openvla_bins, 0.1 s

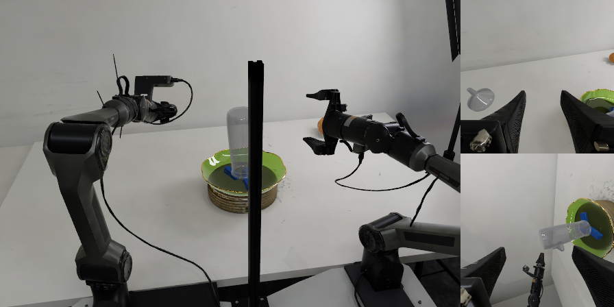R 196 -86 1032, -51 -24 82, -2 96 27, 100. L -207 -113 1180, 9 -4 100, 100 2 -9, 51. Camera 747, -2 -87 -50

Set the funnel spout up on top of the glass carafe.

128 128 128 128 128 128 254 119 129 134 128 123 125 128
